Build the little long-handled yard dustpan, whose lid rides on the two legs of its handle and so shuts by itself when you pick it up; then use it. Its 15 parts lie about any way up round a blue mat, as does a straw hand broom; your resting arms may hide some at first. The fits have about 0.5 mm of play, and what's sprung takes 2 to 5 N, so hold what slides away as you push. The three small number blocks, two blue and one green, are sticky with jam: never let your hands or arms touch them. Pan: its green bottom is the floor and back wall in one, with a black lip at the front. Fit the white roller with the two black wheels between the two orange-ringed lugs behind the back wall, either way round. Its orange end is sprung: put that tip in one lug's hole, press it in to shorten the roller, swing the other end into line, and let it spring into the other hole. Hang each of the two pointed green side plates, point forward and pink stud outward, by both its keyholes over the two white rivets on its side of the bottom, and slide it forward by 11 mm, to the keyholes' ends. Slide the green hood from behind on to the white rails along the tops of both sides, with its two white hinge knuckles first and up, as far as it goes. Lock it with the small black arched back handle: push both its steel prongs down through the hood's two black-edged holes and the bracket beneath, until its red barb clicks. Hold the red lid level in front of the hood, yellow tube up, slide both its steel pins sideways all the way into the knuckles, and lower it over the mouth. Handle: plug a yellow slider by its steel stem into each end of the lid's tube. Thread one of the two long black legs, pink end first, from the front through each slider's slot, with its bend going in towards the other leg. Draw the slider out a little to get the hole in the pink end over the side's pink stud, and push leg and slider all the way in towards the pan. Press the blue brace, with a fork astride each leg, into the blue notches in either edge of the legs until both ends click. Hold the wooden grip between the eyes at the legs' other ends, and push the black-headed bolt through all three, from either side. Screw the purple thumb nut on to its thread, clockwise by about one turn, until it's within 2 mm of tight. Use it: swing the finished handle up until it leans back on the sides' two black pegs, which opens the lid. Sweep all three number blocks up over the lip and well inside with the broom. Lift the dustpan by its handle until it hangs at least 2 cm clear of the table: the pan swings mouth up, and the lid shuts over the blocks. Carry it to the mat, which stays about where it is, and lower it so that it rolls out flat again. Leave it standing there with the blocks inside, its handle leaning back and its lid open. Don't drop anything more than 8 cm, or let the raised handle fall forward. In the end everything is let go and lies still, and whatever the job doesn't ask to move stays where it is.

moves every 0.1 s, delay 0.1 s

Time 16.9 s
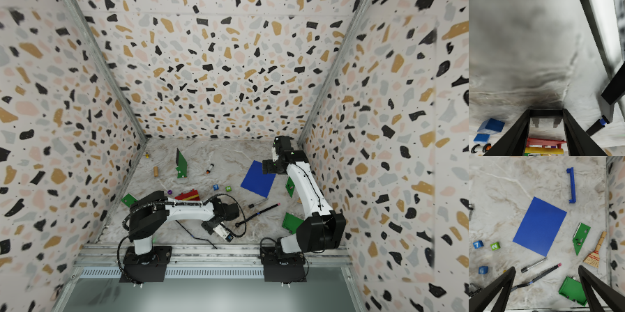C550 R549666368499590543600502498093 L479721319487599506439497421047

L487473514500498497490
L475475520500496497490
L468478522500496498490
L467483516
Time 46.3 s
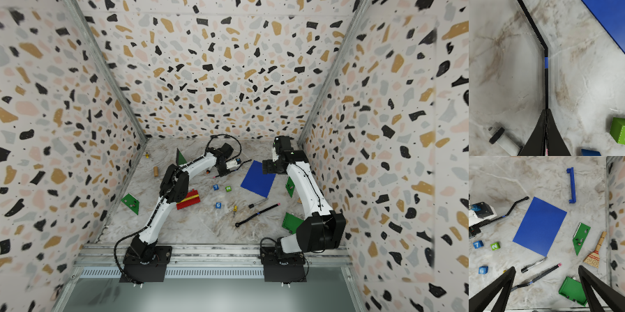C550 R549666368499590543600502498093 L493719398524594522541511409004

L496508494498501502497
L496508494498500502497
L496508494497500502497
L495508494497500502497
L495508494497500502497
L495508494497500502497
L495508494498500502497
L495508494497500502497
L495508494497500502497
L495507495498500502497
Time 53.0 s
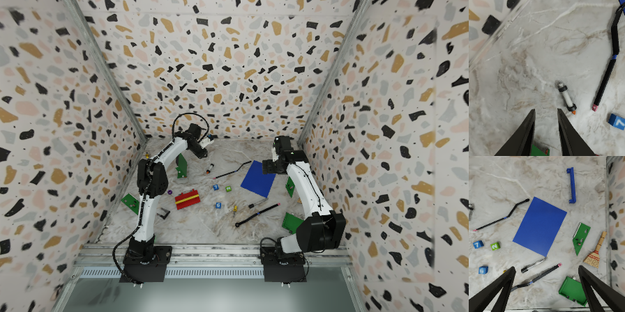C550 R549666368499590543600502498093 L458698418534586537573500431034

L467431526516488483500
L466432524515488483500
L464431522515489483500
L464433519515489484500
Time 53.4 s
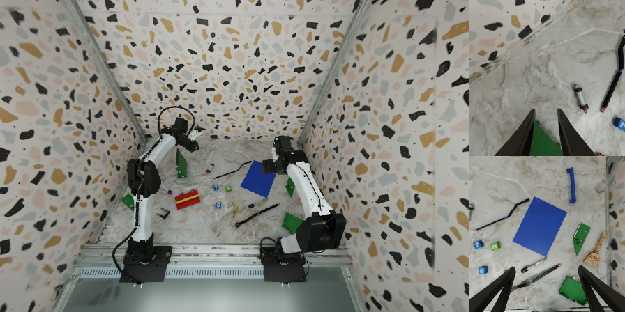C550 R548666368499590543600502498093 L446689424537580546581496442034

L466436515514489483500
L467438511512489483500
L469442507511490483500
L467449503507489481500
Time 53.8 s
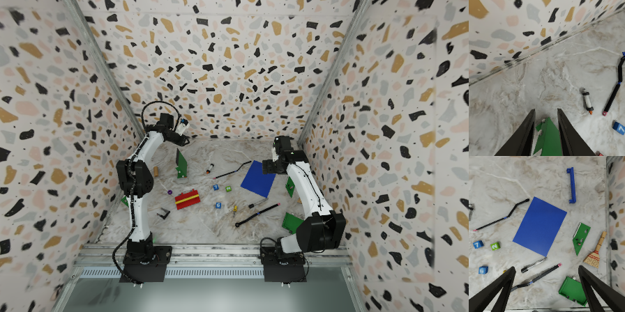C550 R548666368499590543600502498093 L433681428539574555588488453034

L466454499505487480500
L468460495501487478500
L471465491499487478500
L479472487496488477500
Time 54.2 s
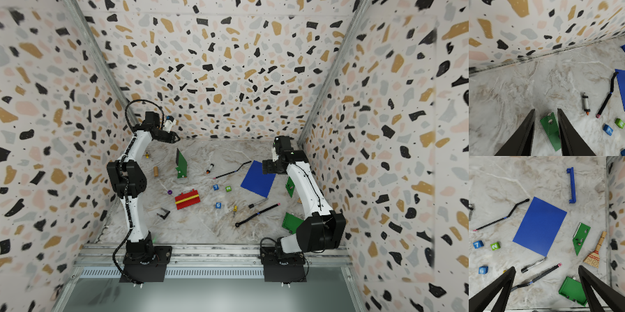C550 R548666368499590543600502498093 L420678429542570559591473468034

L486478483494489477500
L492482481492490477500
L494483481491491478500
L497484480490491478500
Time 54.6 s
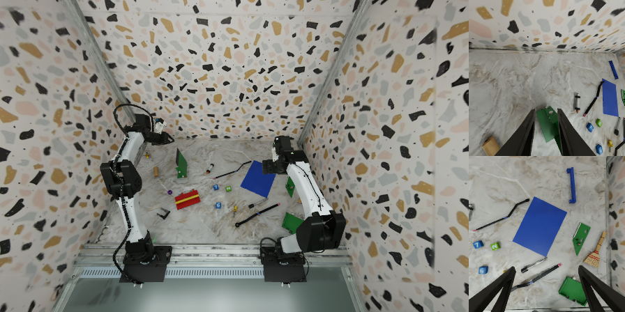C550 R548666368499590543600502498093 L414680424546569556587453485034

L498487480488491478500
L500491478487491478500
L501492479486491479500
L504496478485491479500
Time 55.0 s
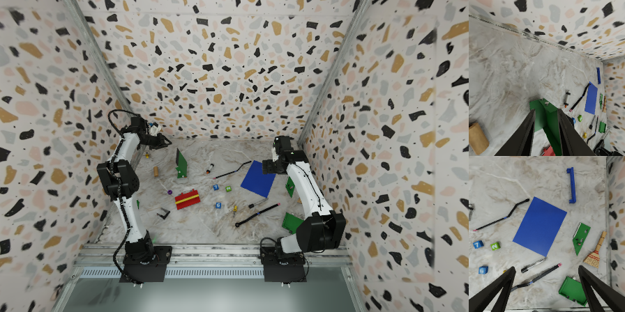C550 R548666368499590543600502498093 L412682419552568552580440500034

L506497479484491479500
L508500478483491479500
L508500479483491479500
L507500479482491479500
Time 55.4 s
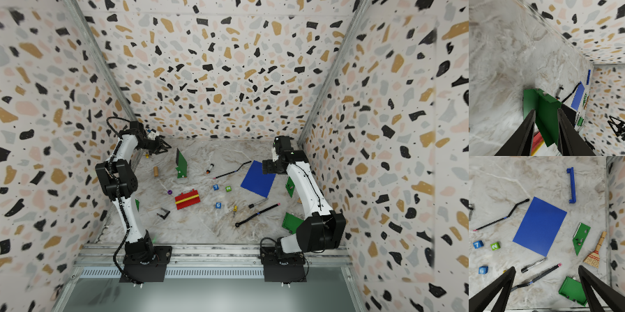C550 R548666368499590543600502498093 L413686413558568545568430519034

L507500479482491480500
L508501479481491480500
L509504479479491480500
L508501484484493483500
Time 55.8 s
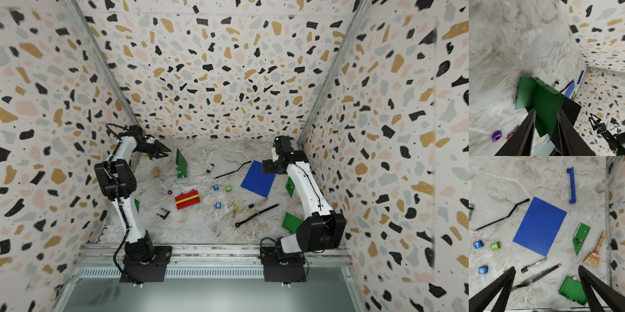C550 R548666368499590543600502498093 L415689405564567537554426540034

L507501486485494484500
L507501486486494485500
L507501486486494485500
L506499488489495487500
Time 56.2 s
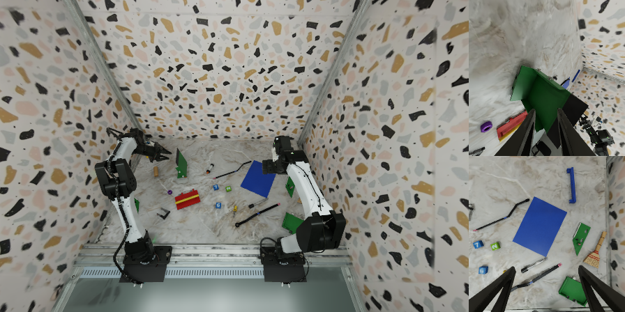C550 R548666368499590543600502498093 L417691401569565532544428553034

L505498490489495488500
L505498490489495488500
L505499489487494487500
L505499488487494487500
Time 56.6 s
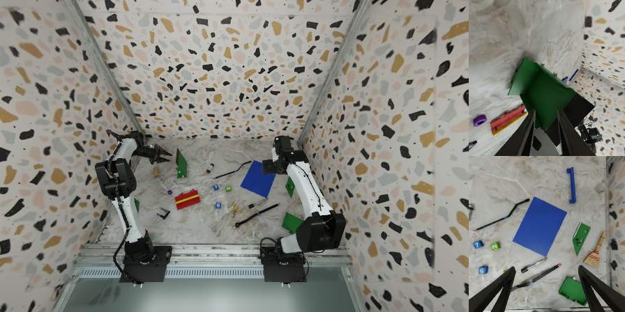C550 R548666368499590543600502498093 L418692398571564529538430561034

L505498490490495488500
L504496493493496490500
L504495495495497492500
L503494496496498493500
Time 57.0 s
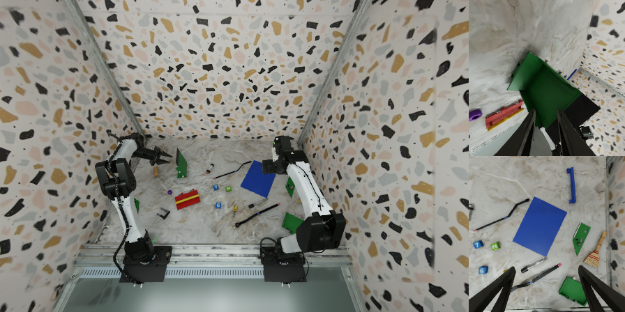C550 R548666368499590543600502498093 L419693396573562527533433567034

L503494496497498493500
L503494496497498493500
L502494497497498493500
L502494497497498494500
L502494497497498494500
L502494497498498494500
L502494497498498494500
L502494497498498494500
L502494497498498494500
L502493498498498494500
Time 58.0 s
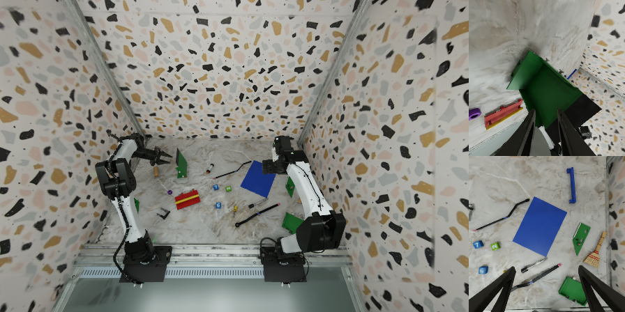C550 R548666368499590543600502498093 L420693396574562526531434568034

L503496492492496491500
L505498487485494487500
L507500483480492484500
L507502482476490483500
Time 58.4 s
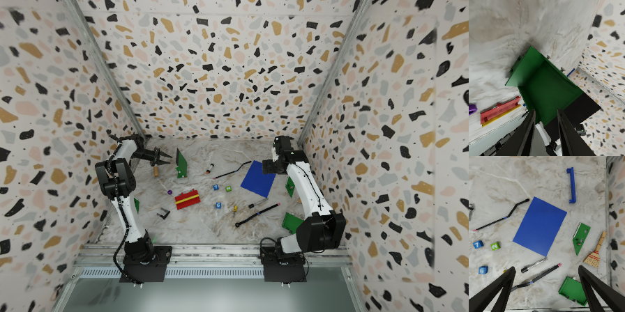C550 R548666368499590543600502498093 L420692394576560524526437573034

L508502482475490482500
L508499483475490482500
L508498483475489482500
L507497483474489482500
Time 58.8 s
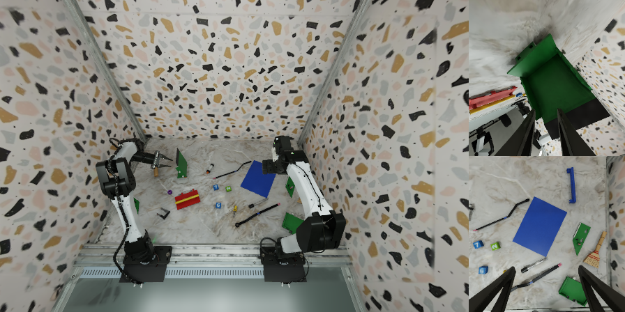C550 R548666368499590543600502498093 L422693390581555519513451586034

L507496484474489482500
L506494486475489483500
L505494489480491486500
L505494490480491486500
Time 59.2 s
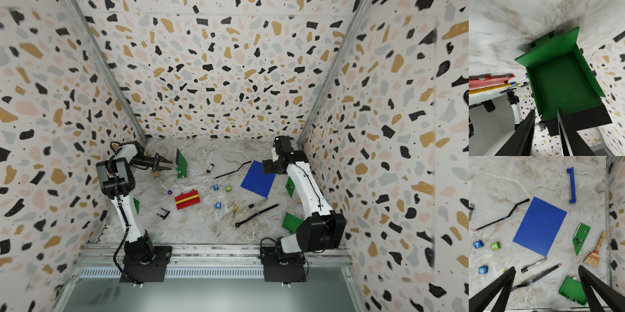C550 R548666368499590543600502498093 L424693386586549516500469595034

L505494490478491485500
L505494489477491485500
L504495489477491485500
L504493491479492487500
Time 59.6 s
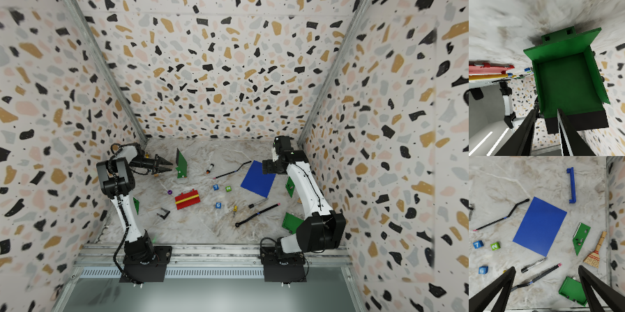C550 R548666368499590543600502498093 L425692384589544514492484598034

L503492492481492488500
L503493494486494490500
L502493495489495492500
L502493496491496493500
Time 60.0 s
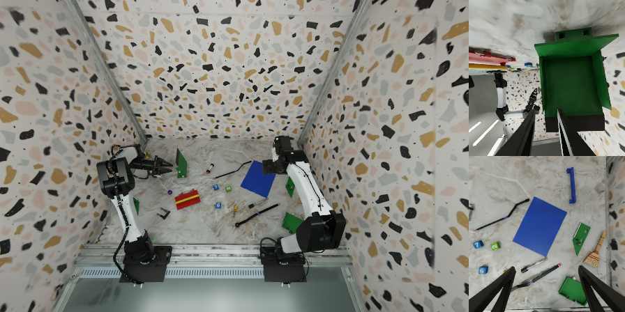C550 R548666368499590543600502498093 L426692382590541514487495599034

L502494496492497493500
L502494496492497494500
L501494497493497494500
L501494497494497494500
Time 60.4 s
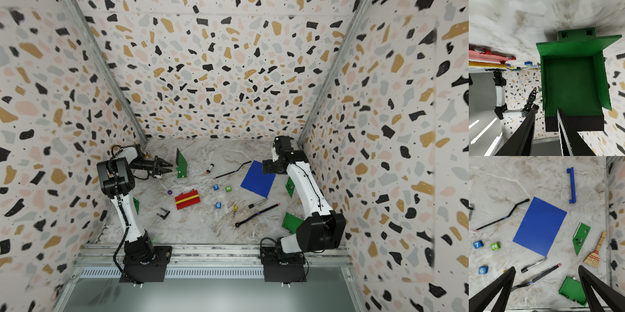C550 R548666368499590543600502498093 L426692382591540513487497599034

L501494497494497494500
L501494497494497495500
L501494497494497495500
L501494497494497495500
L501494497494497495500
L501494497494497495500
L501494497494497495500
L501494497495498495500
L501495498496498496500
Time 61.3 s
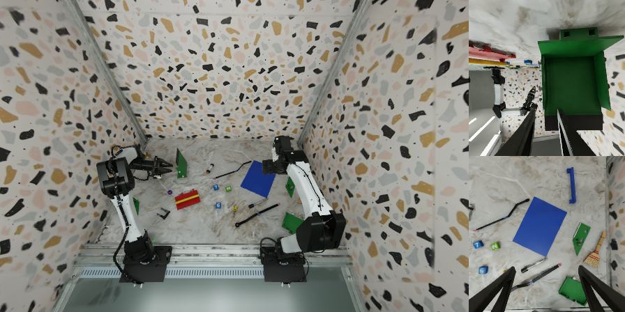C550 R548666368499590543600502498093 L426691382591538514485500599034

L501497499497499498500
hold
hold
hold
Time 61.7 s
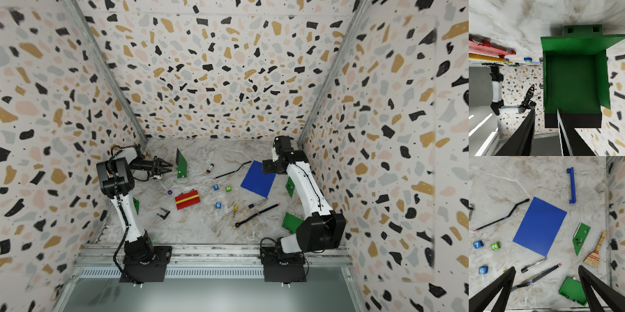C550 R548666368499590543600502498093 L426690382592537514484502599034

hold
hold
L504500499
L508502499
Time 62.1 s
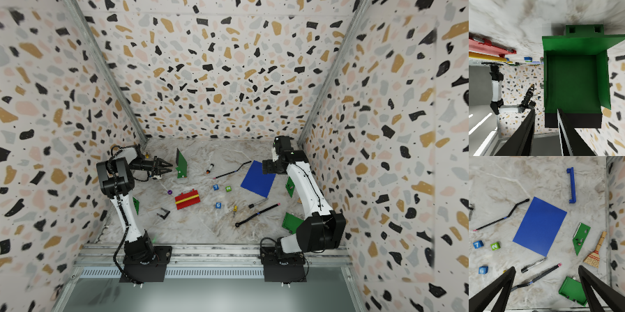C550 R548666368499590543600502498093 L426690382592537514484504599034

L511503499500499500500
L511502501502498501500
L513498504505499501500
L513492506508500502500
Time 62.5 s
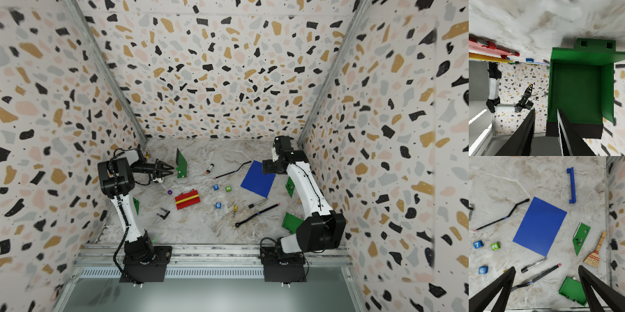C550 R548666368499590543600502498093 L428694380592536513482511598034

L511490508508500502500
L511491507507500502500
L511492506507501502500
L511492506507501502500
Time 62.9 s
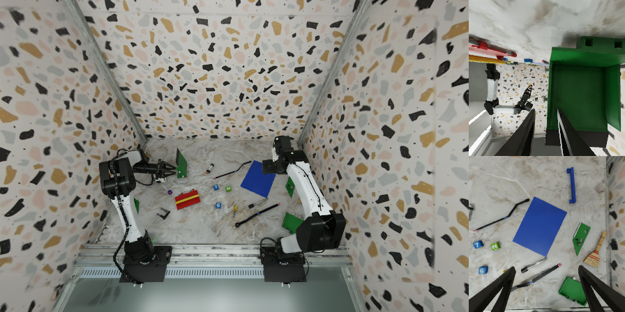C550 R548666368499590543600502498093 L431694381592536514481510598034

L509490505507501502500
L506489504507500502500
L504488504507500502500
L503488504507501502500
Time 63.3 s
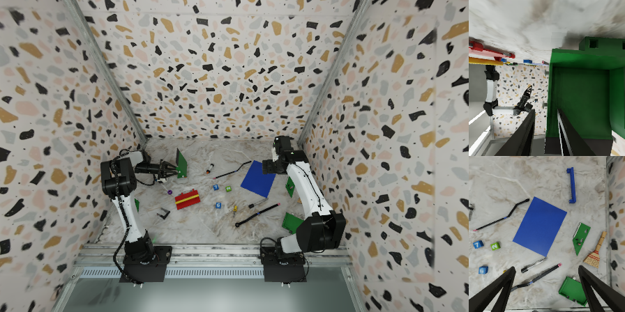C550 R548666368499590543600502498093 L433695381592536514481510598034

L503488504507501501500
L503488503507501501500
L503488503507501501500
L503488503507501502500
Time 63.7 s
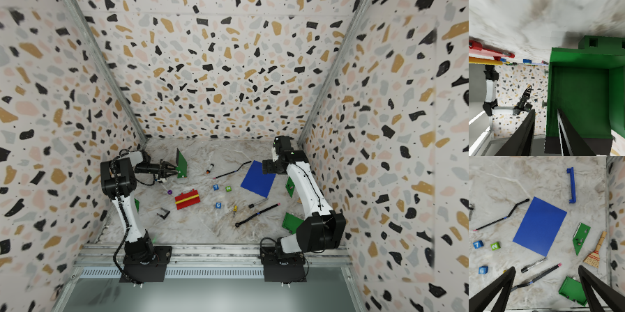C550 R548666368499590543600502498093 L433695381592536515481510598034

L503489503507501502500
L503489503507501502500
L503489503507501502500
L503488503506501502500
L503488503506501502500
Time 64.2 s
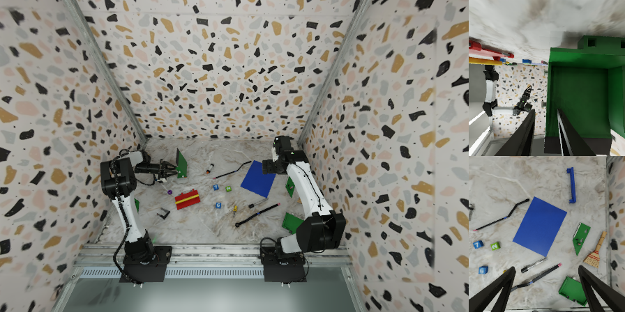C550 R548666368499590543600502498093 L433695381592536515480510598034

L503488502507501502500
L503488502507501502500
L503488503507502502500
L503488503507502502500
L503488503507501502500
L503488503507501502500
L503489503507502502500
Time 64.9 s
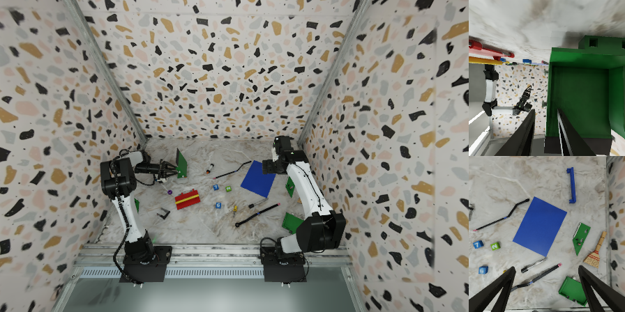C550 R548666368499590543600502498093 L433695381592536515480510598034

L503489503507502502500
L503488503507502502500
L503488503507501502500
L503488503507501502500
L503489503507502502500
L503489503507502502500
L503488503507502502500
L503488503507501502500
L503489503507501502500
L503489503507502502500
L503489503507502502500
L503489503507502502500
L503488503507501502500
L503488503507501502500
L503489503507502502500
L503489503507502502500
L503489503507502502500
L503489504507502502500
L503489504507502502500
L503489504507501502500
L503489504507501502500
L503489504508502502500
L503489503507502502500
L503489503507502502500
L503489503507502502500
L503489504507502502500
L503489504507501502500
L503489504507501502500
L502489504507501502500
L502490503507501502500
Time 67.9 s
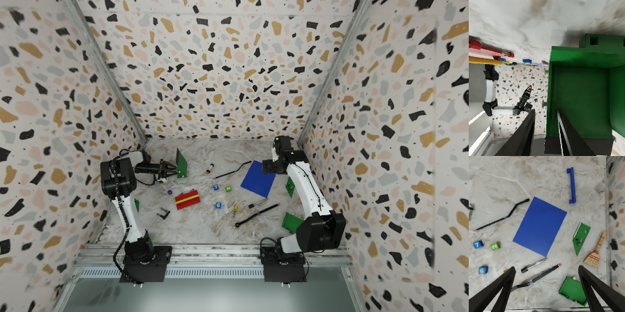C550 R548666368499590543600502498093 L433695381592536515481510598034

L502490503506501502500
L502490503506501502500
L502490503506501502500
L502491503506501501500
L502491503506501501500
L502492503505501501500
L501493503505501501500
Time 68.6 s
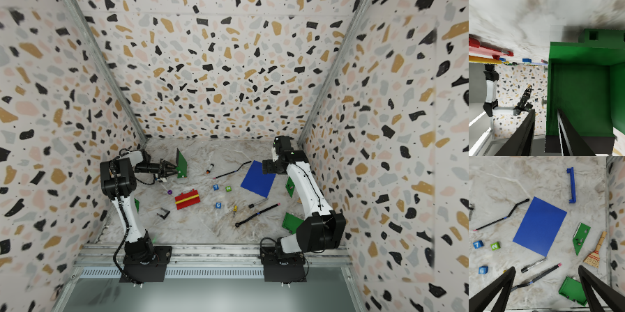C550 R548666368499590543600502498093 L433694381592536515481508598034

L501493503505501501500
L501493503505501501500
L501493503505501501500
L501493503505501501500
L501493503504501501500
L501494502503500501500
L500497501
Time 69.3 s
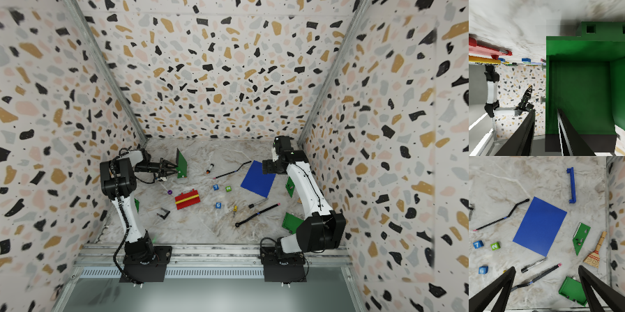C550 R548666368499590543600502498093 L434693382592536515482505598034

hold
hold
L500503500
L500503500
L500502499
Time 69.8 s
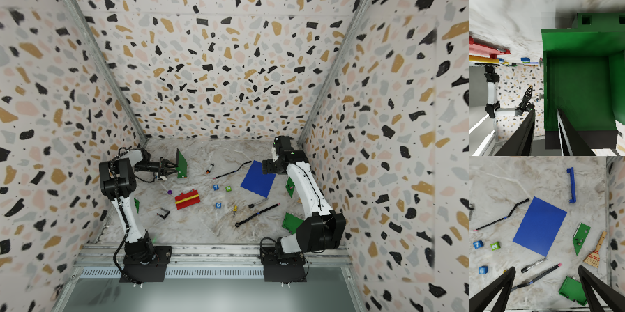C550 R548666368499590543600502498093 L434692382592536516482503598034

L500502499
L500502499
L500502499
L500502499
L497501498
L495499497499500500500
L494499497
L497500498
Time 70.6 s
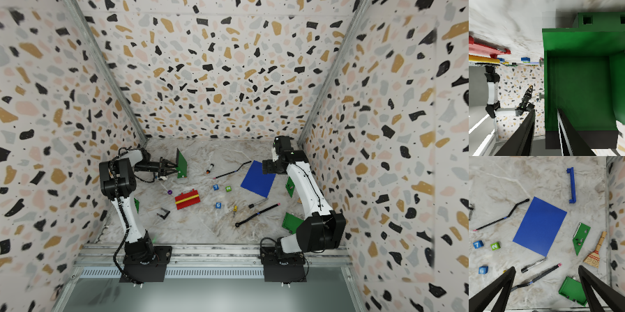C550 R548666368499590543600502498093 L434691382592536516482503598034

L500502500
L502503500
L504504501
L503504500
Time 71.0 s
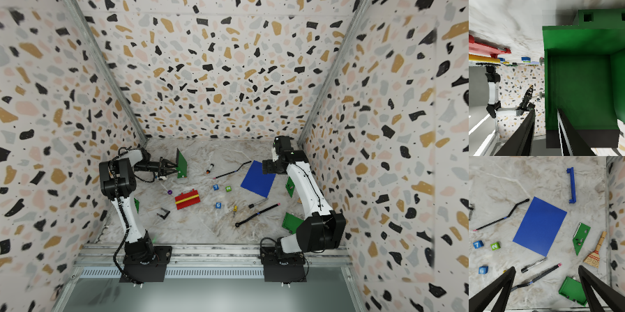C550 R548666368499590543600502498093 L434691382592536516482503598034

L502503499
L501503499
L500503498
L500503498
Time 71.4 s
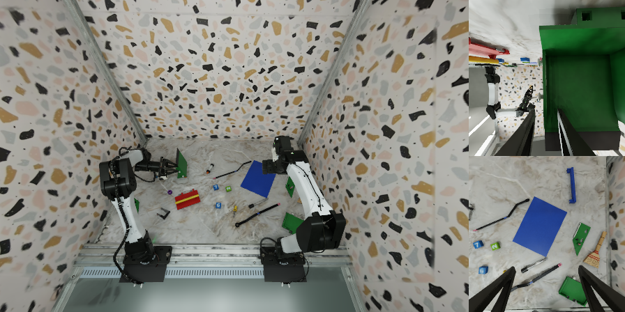C550 R548666368499590543600502498093 L434692382592536516482502598034

L500503498
L500503498
L500503498
L500503498
L500503498
L500502498
L500502499
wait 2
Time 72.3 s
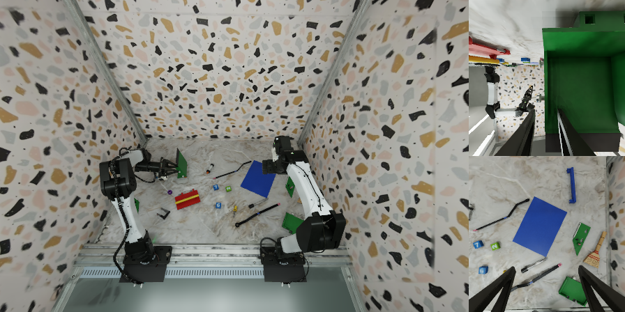C550 R548666368499590543600502498093 L434692382592536516482503598034

L500501499500500500466
L500501499500500500466
L500500499500500500487
hold
